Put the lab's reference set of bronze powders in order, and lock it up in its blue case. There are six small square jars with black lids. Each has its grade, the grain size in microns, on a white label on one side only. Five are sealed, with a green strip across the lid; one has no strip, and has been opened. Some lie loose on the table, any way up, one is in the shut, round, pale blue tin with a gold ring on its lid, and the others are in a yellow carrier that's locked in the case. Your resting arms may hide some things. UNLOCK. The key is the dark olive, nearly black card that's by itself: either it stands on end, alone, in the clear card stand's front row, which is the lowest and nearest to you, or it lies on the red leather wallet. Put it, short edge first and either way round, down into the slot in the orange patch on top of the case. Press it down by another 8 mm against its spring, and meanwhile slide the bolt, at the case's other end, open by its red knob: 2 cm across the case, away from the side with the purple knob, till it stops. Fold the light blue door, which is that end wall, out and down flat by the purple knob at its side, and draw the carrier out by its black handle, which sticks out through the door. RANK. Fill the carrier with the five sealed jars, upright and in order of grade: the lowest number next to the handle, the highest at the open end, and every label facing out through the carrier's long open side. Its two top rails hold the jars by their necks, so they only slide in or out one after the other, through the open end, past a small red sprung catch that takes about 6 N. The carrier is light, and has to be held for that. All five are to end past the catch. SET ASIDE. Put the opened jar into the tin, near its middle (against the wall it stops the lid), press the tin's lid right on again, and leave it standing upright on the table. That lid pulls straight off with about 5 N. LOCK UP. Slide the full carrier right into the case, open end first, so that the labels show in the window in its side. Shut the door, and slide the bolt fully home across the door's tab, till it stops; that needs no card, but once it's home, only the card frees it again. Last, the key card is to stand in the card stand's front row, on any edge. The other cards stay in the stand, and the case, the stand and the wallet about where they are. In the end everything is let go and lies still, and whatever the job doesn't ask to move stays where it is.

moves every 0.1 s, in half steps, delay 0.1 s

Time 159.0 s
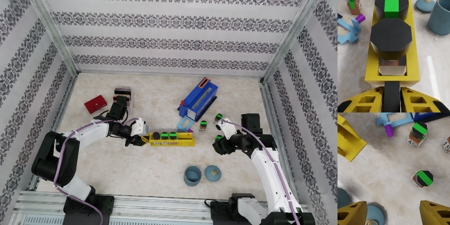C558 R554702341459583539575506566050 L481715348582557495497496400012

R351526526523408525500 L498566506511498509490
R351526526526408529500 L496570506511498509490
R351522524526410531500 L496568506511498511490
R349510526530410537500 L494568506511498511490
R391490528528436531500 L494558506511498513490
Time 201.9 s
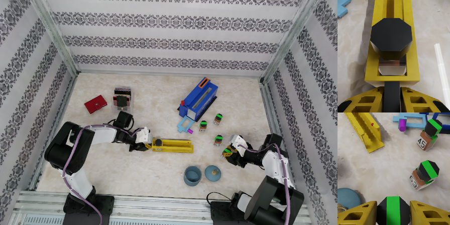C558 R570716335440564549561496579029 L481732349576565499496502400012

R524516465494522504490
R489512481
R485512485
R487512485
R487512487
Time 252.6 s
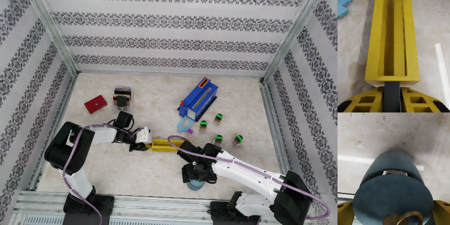C558 R534719307498600501600502509074 L481732349576565499497503400012

R500514498 L498502496
R500514498 L498502496
R502514498498500498500 L498502496
R504516496 L498502496
R506518494496500494500 L498502496
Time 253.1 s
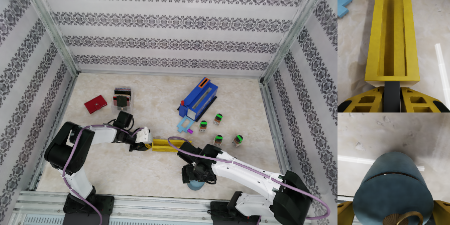C558 R534721307497600502600503510074 L481732349576565499497503400012

R510524491494500492500 L498502496
R513528489491500490500 L498502496
R515530487491500488500 L498502496
R519530485489500487500 L498502496
R521532481487500487500 L498502496
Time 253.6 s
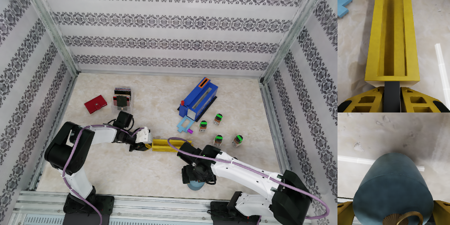C558 R534722307497600502600503510074 L481732349576565499497503400012

R525536479487500485500 L498502496
R527540477485500483500 L498502496
R529540476485500483500 L498502496
R529540476485500483500 L498502496
R527540477485500483500 L498502496
R527540477485500483500 L498500496
R527538477485500483500 L498502496
R527538477487500485500 L498502496
R527538477487500485500 L498502496
R527538477487500483500 L498502496
R529540476485500483500 L498502496
R529540476485500483500 L498502496
R527538477485500483500 L498502496
R527538477485500483500 L498502496
R527538477487500483500 L498502496
R513520489494500492500 L498502496
R498502502500500500500 L498502496
R500506500 L498502496
R500506500 L498502496
R500506500498500498517 L498502496
R500506500498500498517 L498502496
R500506500498500498511 L498502496
R502506498 L498502496
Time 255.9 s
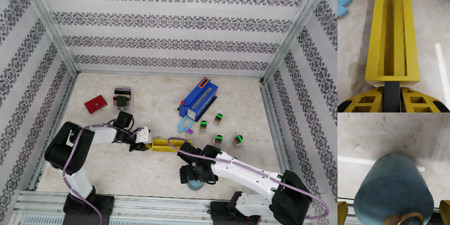C558 R534722307497600502599503510089 L481732349576565499497503400012

R502506498 L498502496
R502506498 L498502496
R502492498 L498502496
R502476498 L498502496
R504444504 L498502496
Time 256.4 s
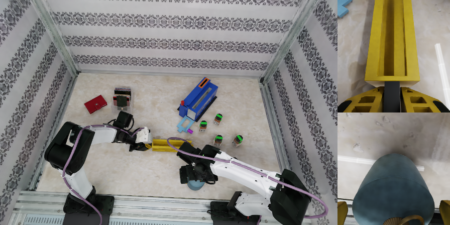C558 R534723307498600501600502510090 L481732349576565499497503400012

R509414510498498500500 L498502496
R532414546491482512495 L498502496
R562432573481466523495 L498502496
R581454588482454533490 L498502496
R568462585486438543492 L498502496
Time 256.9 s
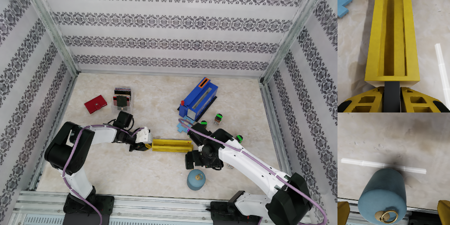C558 R540712320491600501599509509084 L481732349576565499497503400012

R550466586503428552490 L498502496
R541464592519426559493 L498502496
R537470598537430558493 L498502496
R534474608551434557500 L498502496
R532484620567438551495 L498502496
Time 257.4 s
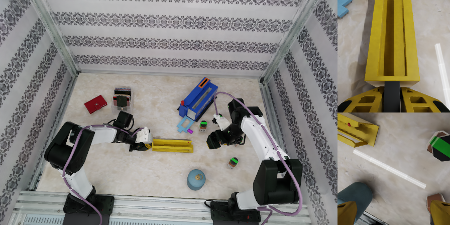C558 R557710339470595498590529533071 L481732349576565499497503400012

R533490634578442546500 L498502496
R533492644588446538500 L498502496
R538492652596450533500 L498502496
R540490658601452525500 L498502496
R546488660607456519500 L498502496
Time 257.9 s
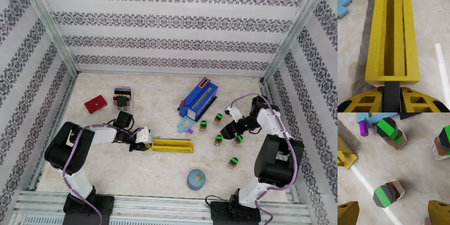C558 R570716363446581520567528569067 L481732349576565499497503400012

R524476619583466514500 L498502496
R504464578559476511500 L498502496
R486454547539484510500 L498502496
R484456533527488511500 L498502496
R483462527520492509500 L498502496
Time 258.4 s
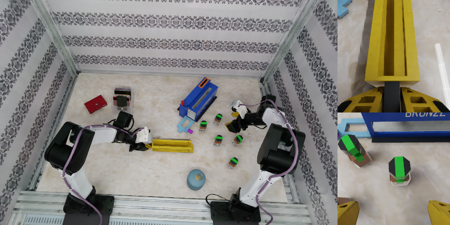C558 R577718377439570537556505582067 L481732349576565499497503400012

R483464523516492509500 L498502496
R485470519512494509500 L498502496
R487478511508496508500 L498502496
R488490503502498506500 L498502496
R492496498 L498502496
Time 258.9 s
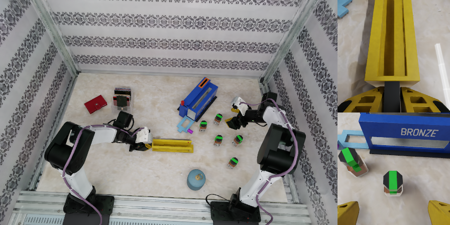C558 R576714380436565541554500584067 L481732349576565499497503400012

R496500498 L498502496
L498502496
L498502496
L498500496
L498502496
L498502496
L498502496
L498502496
L498502496
L498502496
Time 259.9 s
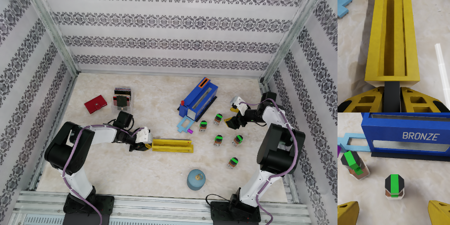C558 R575713380435564541553500585067 L481732349576565499497503400012

L498502496
L498502496
R496510502 L498502496
R492516506 L498502496
R481534513 L498502496
R477548519 L498502496
R483554515 L498502496
